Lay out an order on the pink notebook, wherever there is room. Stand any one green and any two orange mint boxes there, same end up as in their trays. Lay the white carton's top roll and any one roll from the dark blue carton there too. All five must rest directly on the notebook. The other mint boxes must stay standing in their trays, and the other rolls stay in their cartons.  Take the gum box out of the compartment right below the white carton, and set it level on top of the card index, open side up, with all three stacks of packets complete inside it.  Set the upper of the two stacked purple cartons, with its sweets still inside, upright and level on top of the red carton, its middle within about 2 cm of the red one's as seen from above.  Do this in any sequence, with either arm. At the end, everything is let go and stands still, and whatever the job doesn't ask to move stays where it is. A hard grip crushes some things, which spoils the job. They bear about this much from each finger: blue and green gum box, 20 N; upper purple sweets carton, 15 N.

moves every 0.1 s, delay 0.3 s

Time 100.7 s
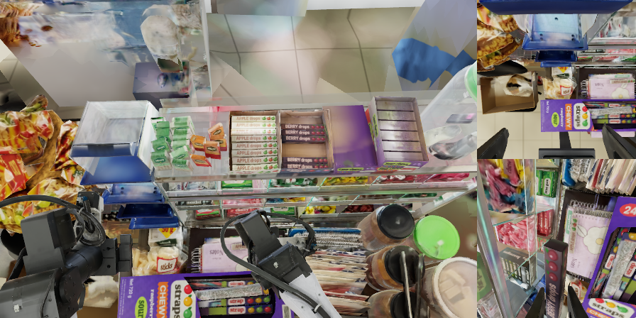C566 R510722293497592538511538408021 L431678284496589546600502504092

R491550489491499500500
R492554488490499499500
R495558486489499498500
R497557489491499498500
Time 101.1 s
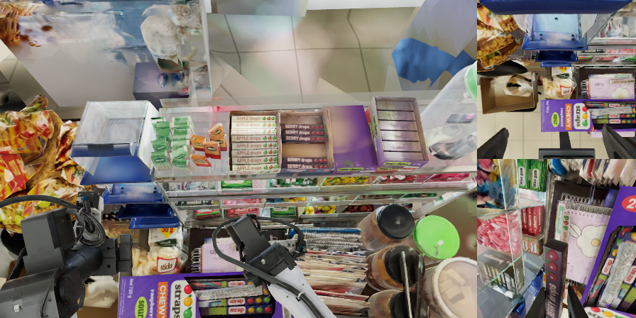C566 R507733293496594534512534407021 L431678284496589546600502504092

R499550488492500498500
R501546487492500498500
R500541488493500499500
R501540488493500499500
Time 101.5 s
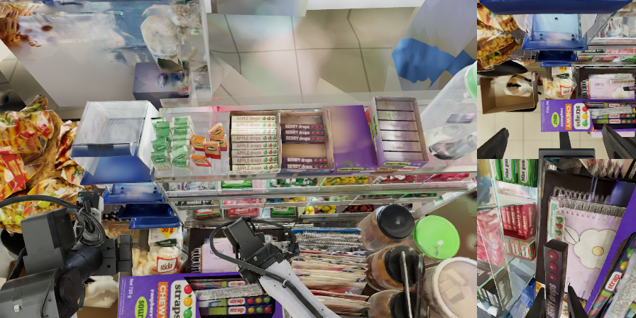C566 R505747293497595530513531406021 L431678284496589546600502504092

R502535487493500499500
R502531488493500499500
R502529489494500499500
R502528489494500499500
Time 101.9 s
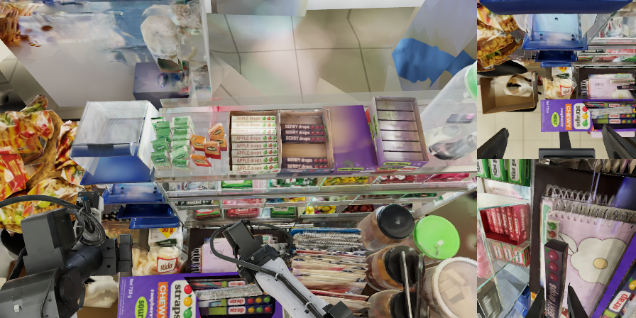C566 R505754293497595530513530406021 L431678284496589546600502504092

R504525488493500498500
R504524489493500498500
R503525490494500499500
R502526491494500499500
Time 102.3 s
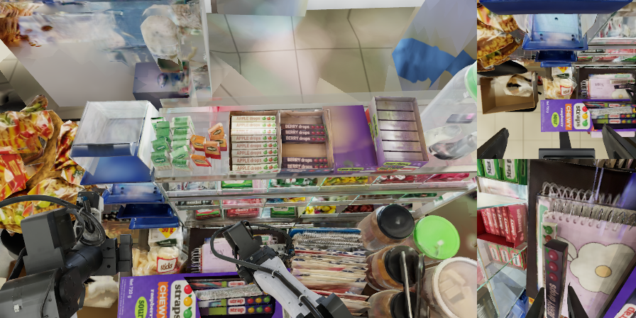C566 R505757293496595530513531406021 L431678284496589546600502504092

R504526489494500499500
R504523488493500499500
R504520487494499499500
R503518487494499499500
